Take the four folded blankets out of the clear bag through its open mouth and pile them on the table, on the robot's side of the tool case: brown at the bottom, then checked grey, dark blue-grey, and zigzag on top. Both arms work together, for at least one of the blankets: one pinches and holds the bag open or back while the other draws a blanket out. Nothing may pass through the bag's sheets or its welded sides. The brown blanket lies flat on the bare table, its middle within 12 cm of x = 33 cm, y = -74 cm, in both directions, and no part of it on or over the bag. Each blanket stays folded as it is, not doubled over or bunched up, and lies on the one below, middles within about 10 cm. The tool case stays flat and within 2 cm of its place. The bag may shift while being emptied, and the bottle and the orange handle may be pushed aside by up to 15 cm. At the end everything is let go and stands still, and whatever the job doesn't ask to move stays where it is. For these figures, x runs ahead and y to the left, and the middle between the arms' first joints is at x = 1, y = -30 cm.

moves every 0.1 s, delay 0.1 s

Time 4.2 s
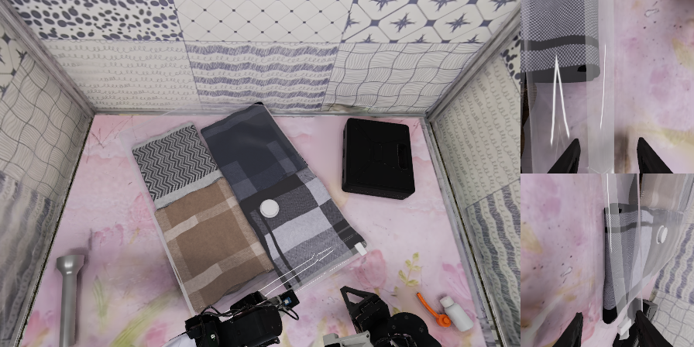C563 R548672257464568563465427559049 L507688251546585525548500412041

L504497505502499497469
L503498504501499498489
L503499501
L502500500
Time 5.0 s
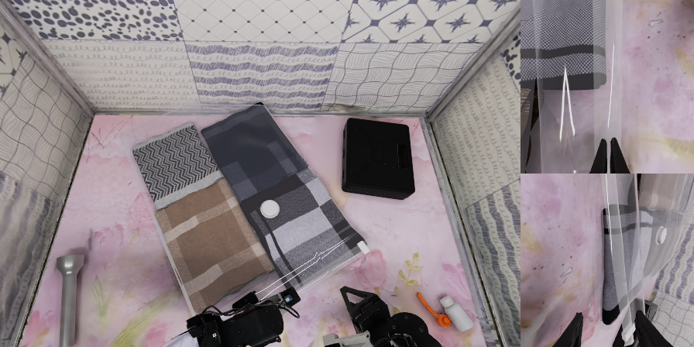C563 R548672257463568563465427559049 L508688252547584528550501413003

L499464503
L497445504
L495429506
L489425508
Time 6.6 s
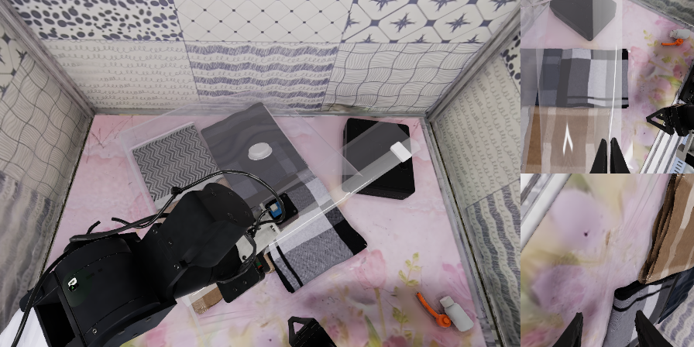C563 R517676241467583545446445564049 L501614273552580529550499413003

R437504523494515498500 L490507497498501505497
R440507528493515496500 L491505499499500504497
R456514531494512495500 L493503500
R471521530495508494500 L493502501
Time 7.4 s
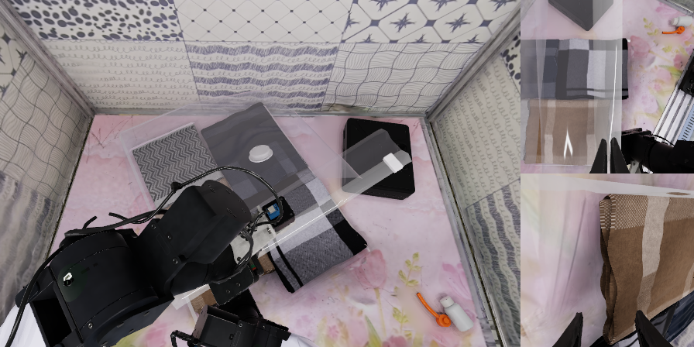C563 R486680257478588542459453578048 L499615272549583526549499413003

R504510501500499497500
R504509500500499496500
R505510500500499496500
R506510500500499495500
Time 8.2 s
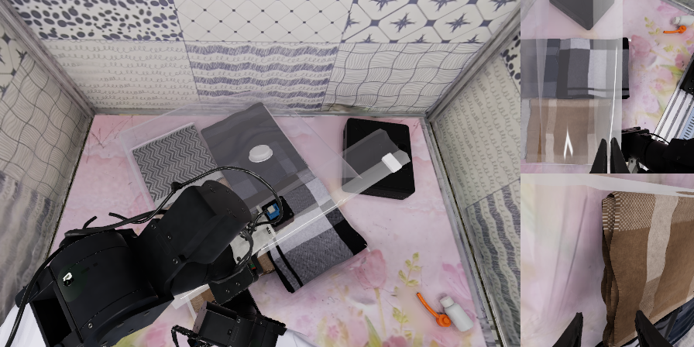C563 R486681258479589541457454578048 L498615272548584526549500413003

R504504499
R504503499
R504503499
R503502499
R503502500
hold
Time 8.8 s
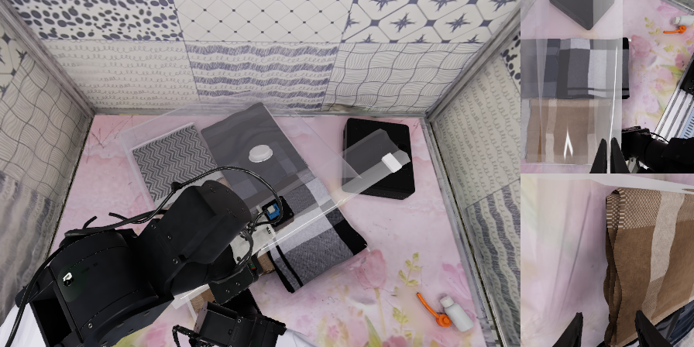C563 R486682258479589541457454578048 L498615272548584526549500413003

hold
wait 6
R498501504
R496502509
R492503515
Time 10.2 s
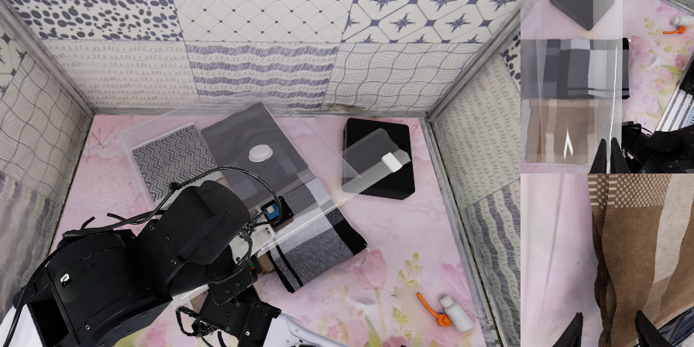C563 R487686264484590541457456579048 L498615272548583527549500413003

R480497517500498504500
R485499507500498504492
R488500500500498504492
R490501496500498504484
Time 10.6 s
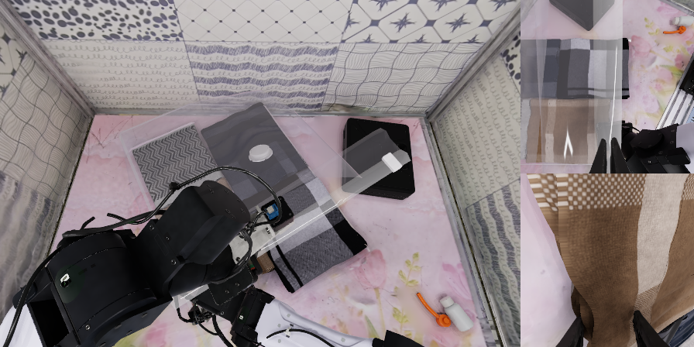C563 R485687269484590541458456579043 L498615272548583527549500413004

R493504494500498503488
R495505493499499503485
R497505492499499502490
R497504492498499501473
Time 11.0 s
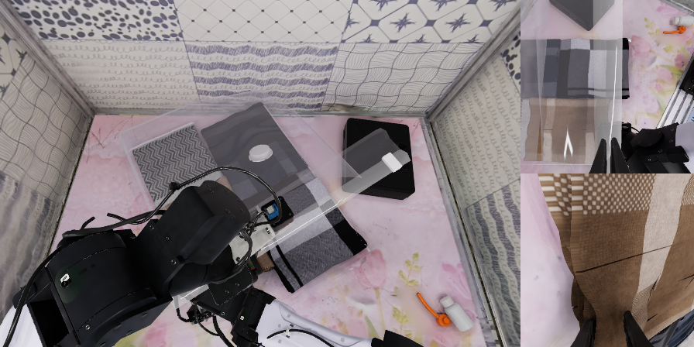C563 R484687270482589543458454578026 L498615272548583527549500413004

R498504492498499501477
R500505491497499500485
R501506491496499500488
R500506491496499500488
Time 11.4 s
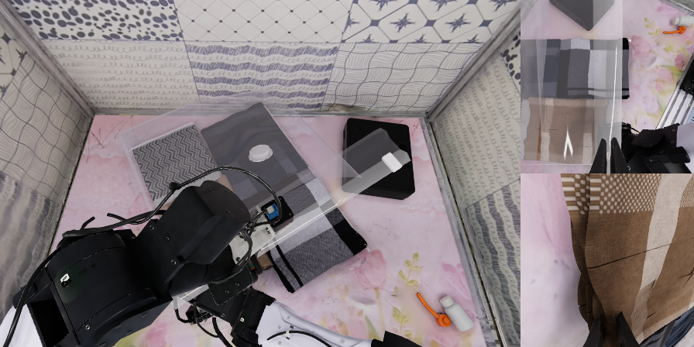C563 R483687270481588544459452578013 L498615272548583527549500413004

R500505491496499500488
R502502489496499500490
R503498488497498499490
R504495487497498499490
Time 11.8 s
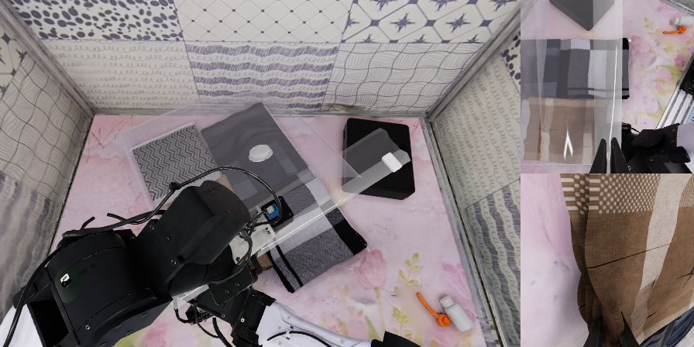C563 R483687270481587544460452578013 L498615272548583527549500413004

R504493486497498499490
R504494488497498499490
R503494491497498499490
R502494494
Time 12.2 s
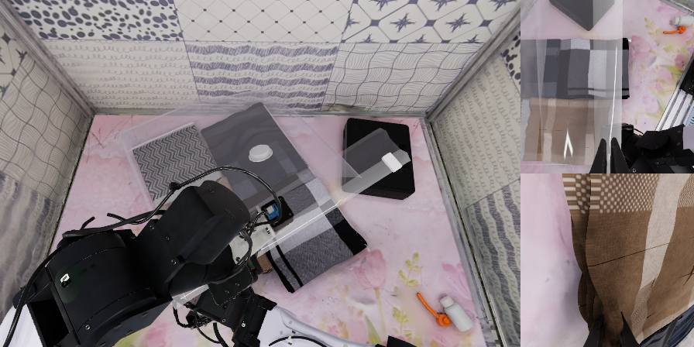C563 R483686268481588544459452578013 L498615272548583527549500413004

R502494495
R501494495
R501494495
R501495496
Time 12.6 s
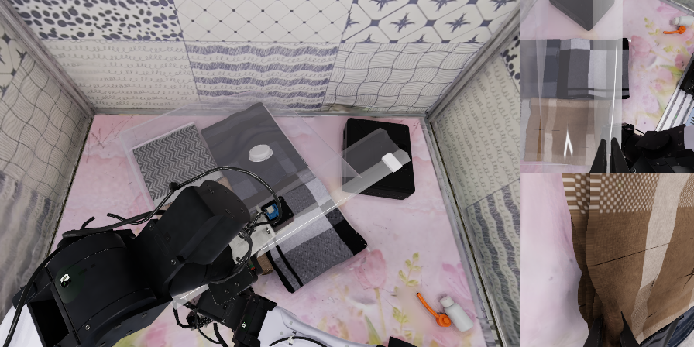C563 R484686267481588543459453578013 L498615272548583527549500413004

R500495498
R498496500
R497497501
R497497502
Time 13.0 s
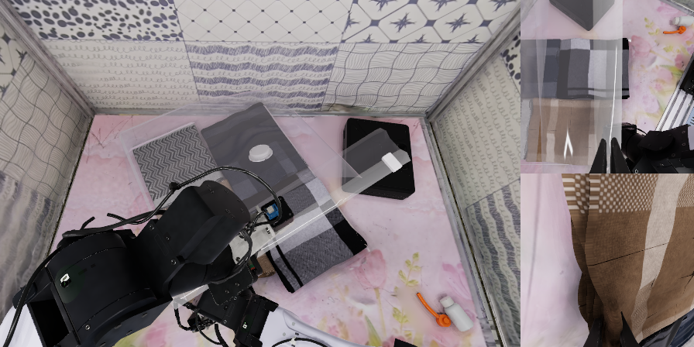C563 R485686266482590540458456579013 L498615272548583527549500413004

R497497502
R497497502
R497497502
R497497502
R498497502
R498497502
R498497502
R498497502
R500496498
R503495494
R510492484
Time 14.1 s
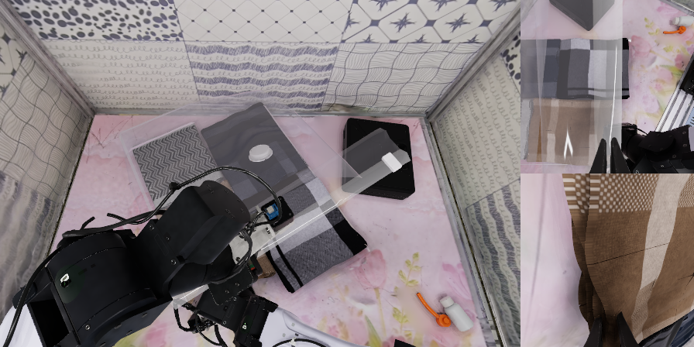C563 R485686265482590540457456579012 L498615272548583527549500413004

R517491476
R525488466
R529485462502503501490
R532475457504504502490
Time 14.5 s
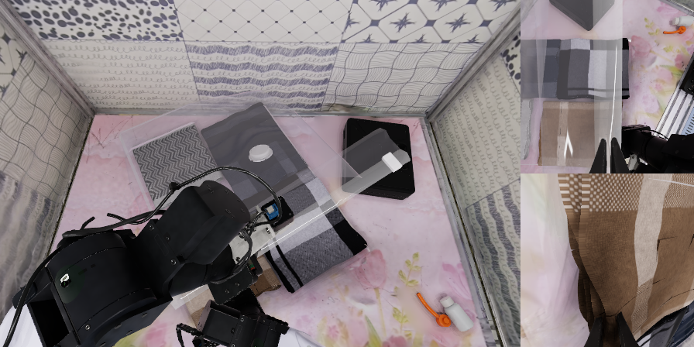C563 R489682255480590539455456578012 L498615272548583527549500413004

R535466455505504503490
R534456460507505504490
R532449468509505505490
R528441479512507505490
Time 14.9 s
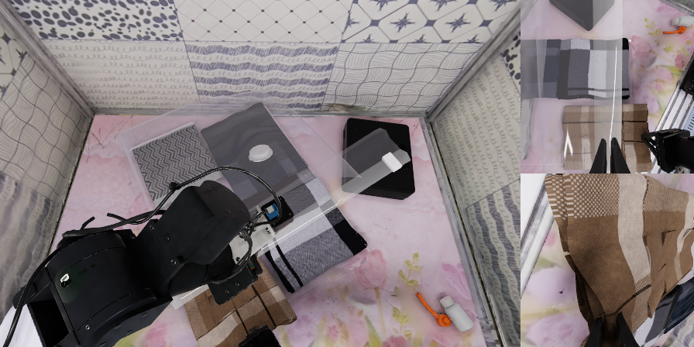C563 R497670237476588540454453575012 L498615272548583527549500413004

R526433489514508505490
R518420501517509507490
R514413509519509509490
R515412515520508509490
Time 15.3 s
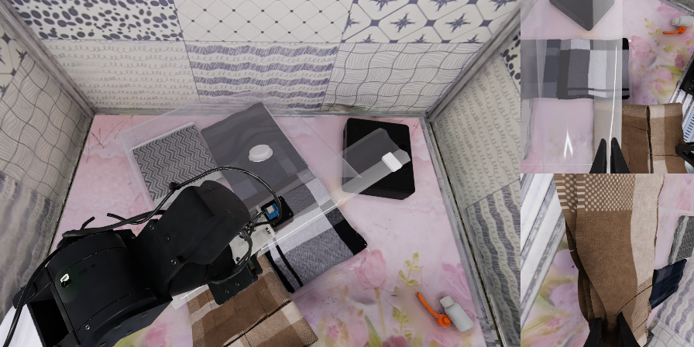C563 R503649229470583548457444571013 L498615272548583527549500413004

R517412518520507508490
R526418524519506507490
R533422529518505507490
R543433534516504506490
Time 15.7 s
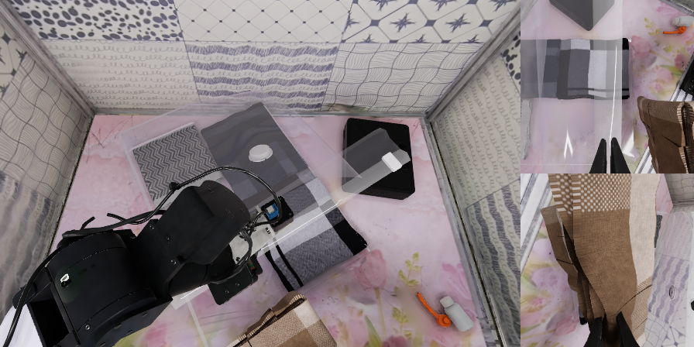C563 R506623229464574557462433564012 L498615272548583527549500413004

R548441536515502504490
R557454540512503502490
R563462542510504501490
R568475541507506499490
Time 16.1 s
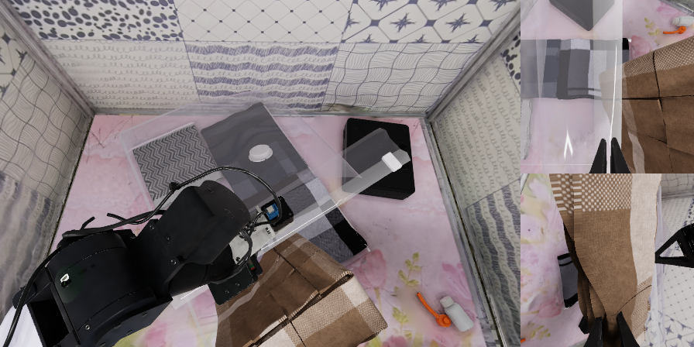C563 R523607237461568562465427559012 L498615272548583527549500413004

R567485536504507498490
R563492530502511497490
R557494526502513497490
R548496521502515497490
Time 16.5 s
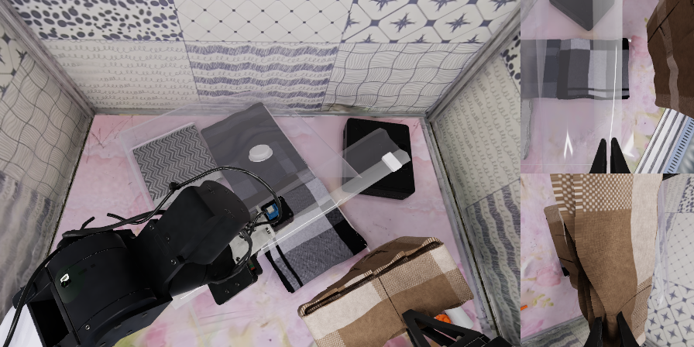C563 R550602247471568567475427563012 L498615272548583527549500413004

R542495520502516499490
R537494520504516501493
R537494522504517501493
R535491533507514500493
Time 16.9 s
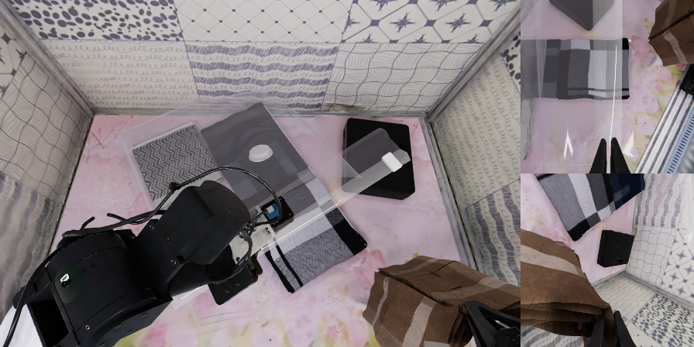C563 R572604250498572569497431572009 L498615272548583527549500413004

R500500500500500500493
R500500500500500500492
hold
R519495505503514500492
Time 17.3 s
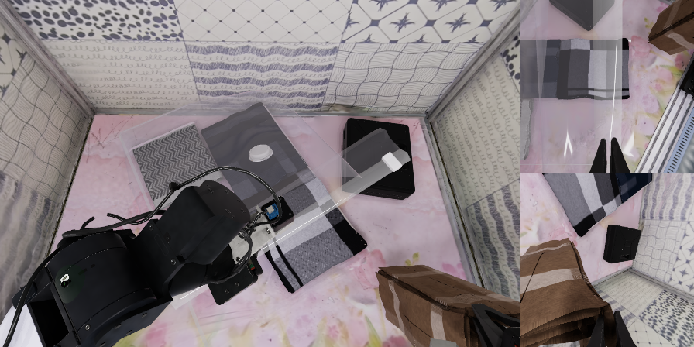C563 R574606248500575566500434575009 L498615272548583527549500413004

R509493509505506499492
R503492509505502499492
R503492510505502499492
R504492510505502499492
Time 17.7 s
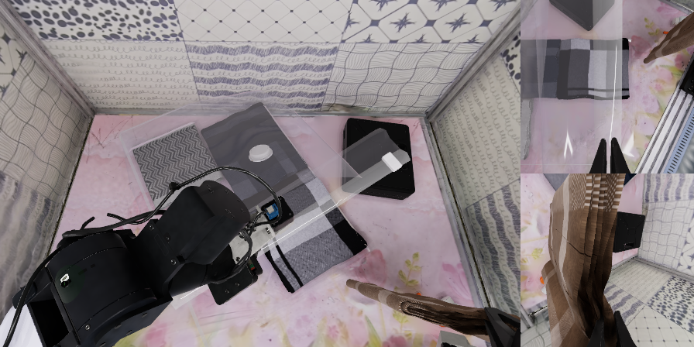C563 R577606248505576565505435576009 L498615272548583527549500413004

R505492510505503499492
R503492510505502499492
R501494508504501500492
R501496506
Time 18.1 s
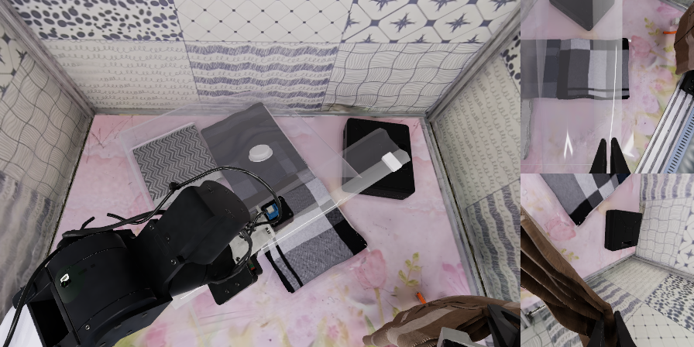C563 R578605249506574567506433574009 L498615272548583527549500413004

R501498503
hold
hold
R501502499
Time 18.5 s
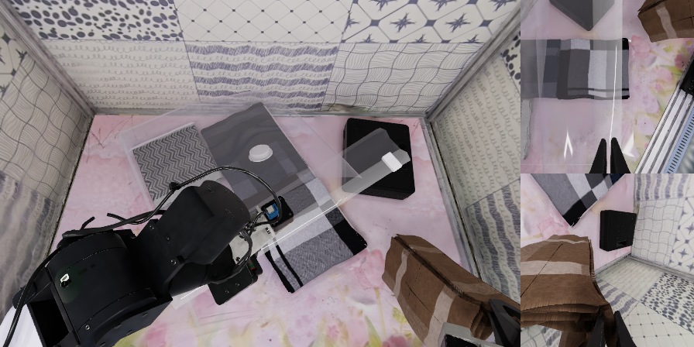C563 R578604250507572569506431572009 L498615272548583527549500413003

R500502499
R499501500499499500492
R497500502500497500492
R495498505501495500492
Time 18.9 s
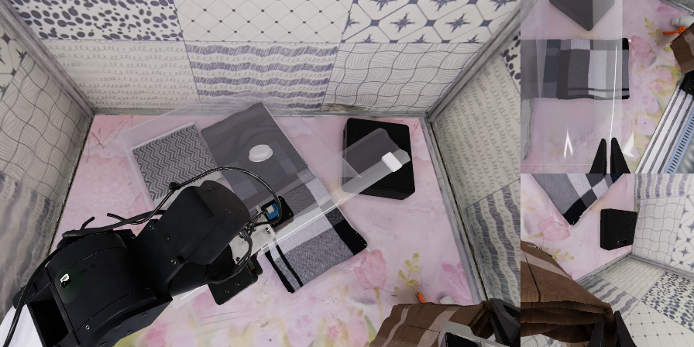C563 R578604250507572569507431572009 L498615272548583527549500413003

R491496508502492500492
R488494512504490500492
R486492515506488499492
R507493523506498499492
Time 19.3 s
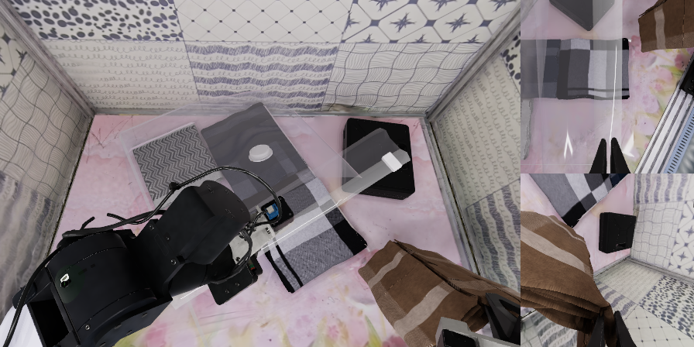C563 R577604252504572570504430572009 L498615272548583527549500413003

R528495531505509499492
R541498543504515499492
R538500552504510499492
R534499564505506499492
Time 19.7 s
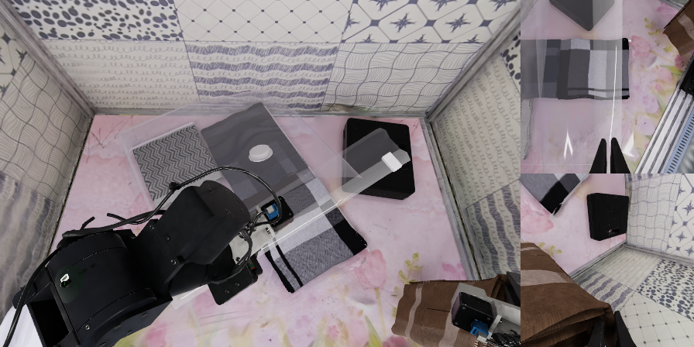C563 R587603260515570570513429569009 L498615272548583527549500413003

R537496571507507499492
R535494579509505498492
R533491582510504497492
R530485583512502496492
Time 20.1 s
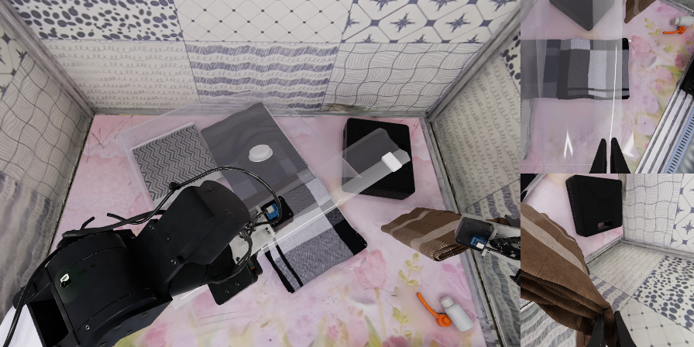C563 R598607283518572567519430569009 L498615272548583527549500413003

R528478582514500496492
R526477582514500496492
R525480583513499496492
R524486582512499497492
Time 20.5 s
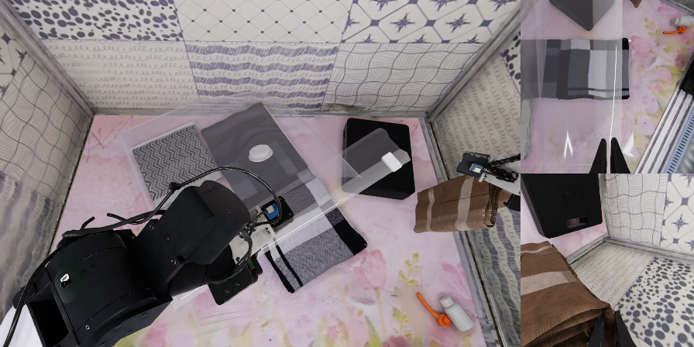C563 R609607309521568571519426565009 L498615272548583527549500413003

R524490581511499497492
R521496570510500497492
R518502561508500498492
R512511540505500499492
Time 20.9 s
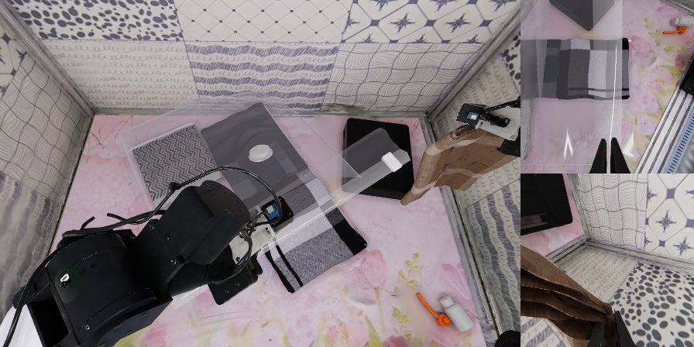C563 R618609334522562575517422560009 L498615272548583527549500413003

R509516527504500499492
R504524506501501500492
R502532493499501500492
R497540472495501501492
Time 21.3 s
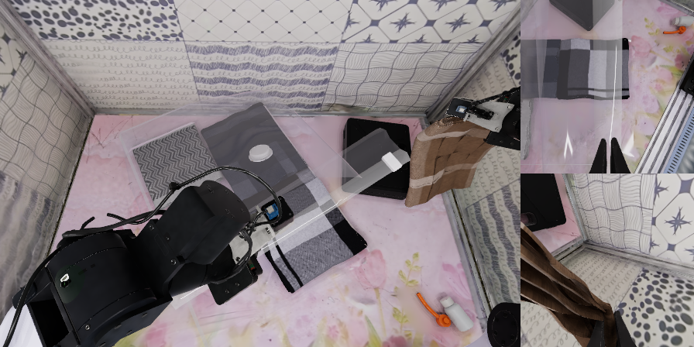C563 R621620342522564574518423561009 L498615272548583527549500413003

R492531454496501500492
R488527441495501500492
R488529437494501500492
R488538436492500501492
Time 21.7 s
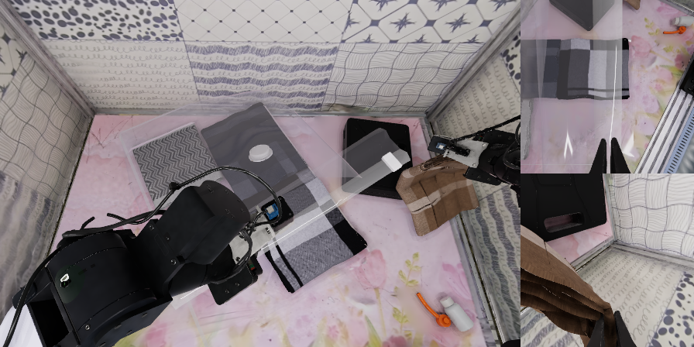C563 R617636328521571567521430568009 L498615272548583527549500413003

R487548435489500502492
R486554434488499503492
R485551435488499503492
R485548435489498502492
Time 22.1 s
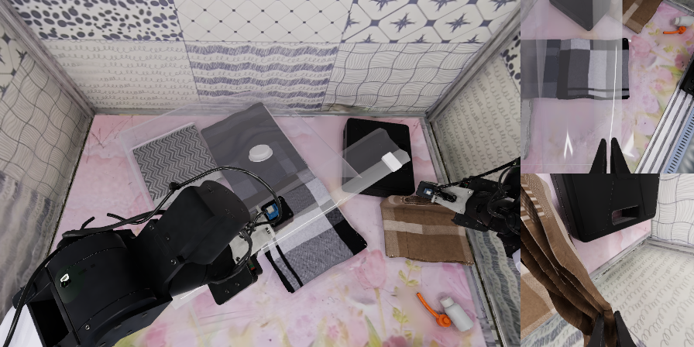C563 R613652307519580557525440576009 L498615272548583527549500413003

R484548435489498503492
R483552434488498503492
R483554434487498504492
R483551438487498504492
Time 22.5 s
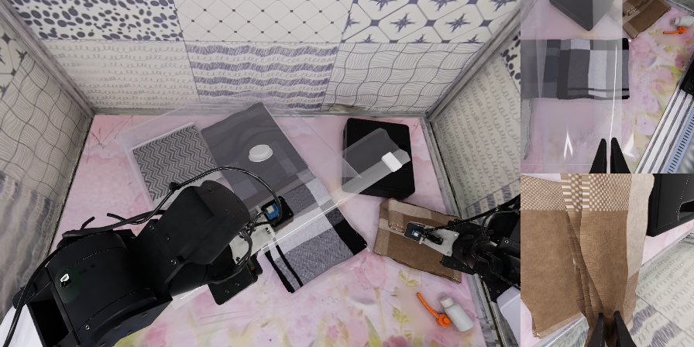C563 R608668287517586548527449582009 L498615272548583527549500413003

R484547442488498504492
R484539446490497503492
R484534446491497503492
R482529448492497504492
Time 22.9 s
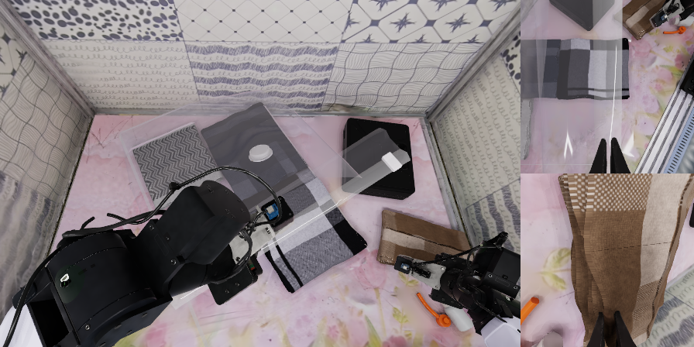C563 R605681271516590540529457586009 L498615272548583527549500413003

R480526450492497504492
R477524448491497505492
R475524446489496507492
R474522446488497508492
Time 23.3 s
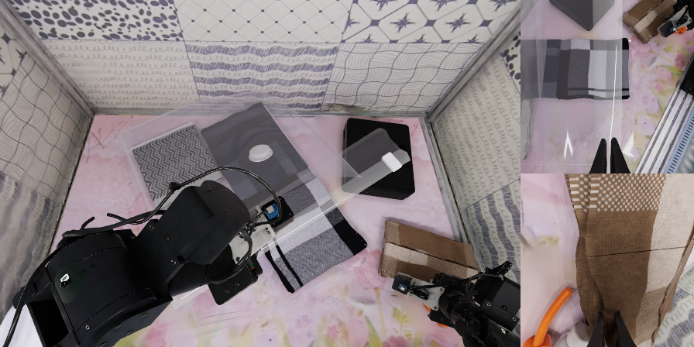C563 R604682262520588544527452583009 L498615272548583527549500413003

R473521449487496509492
R472521454487496509492
R473521458487496509492
R475519466489496509492
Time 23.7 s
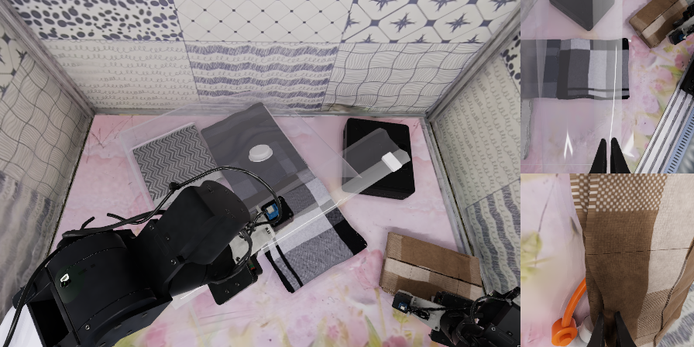C563 R602682253520588542527453584009 L498615272548583527549500413003

R477517471490496509492
R478517476491496509492
R479517479491497509492
R480517481492497508492
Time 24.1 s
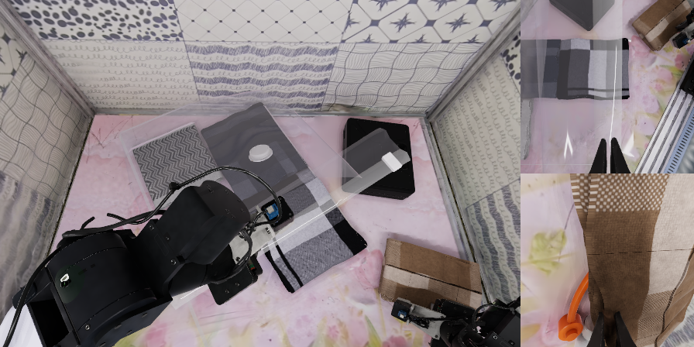C563 R601682250519589541527455585009 L498615272548583527549500413003

R480517481492497508492
R480517482492497508492
R481517482492497508492
R482515483492498508492
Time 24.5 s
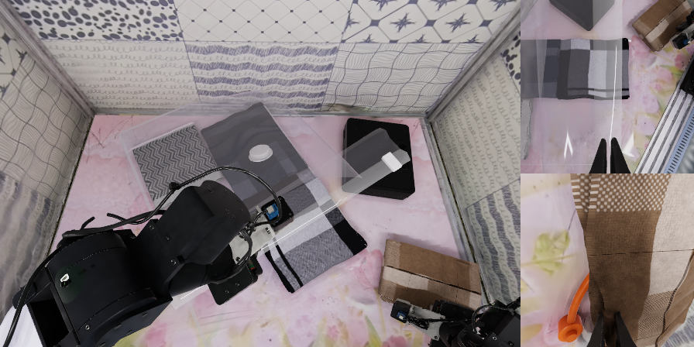C563 R601683250519589541526455586009 L498615272548583527549500413003

R483514484493498508492
R484513485493499507492
R486512486493499507492
R487510488494499506492
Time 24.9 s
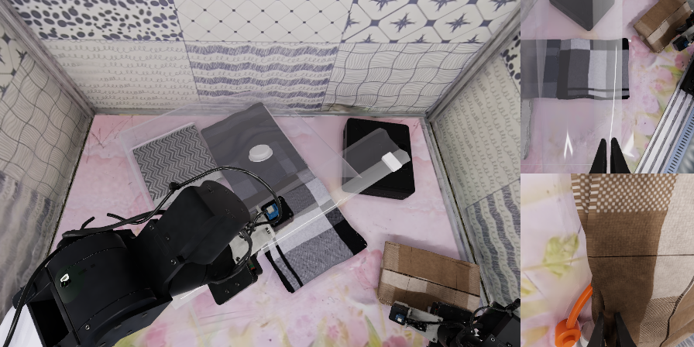C563 R599684248518590539526457586009 L498615272548583527549500413003

R490508490495500505492
R492506493496500504492
hold
R501499501
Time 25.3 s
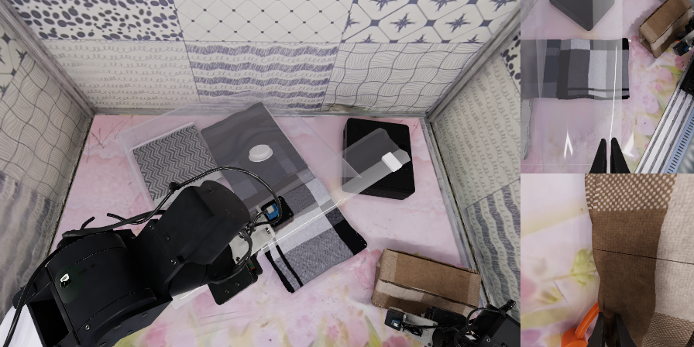C563 R596687245512593535528463589009 L498615272548583527549500413003

R502498502
R503498502
R504497502
R504497502
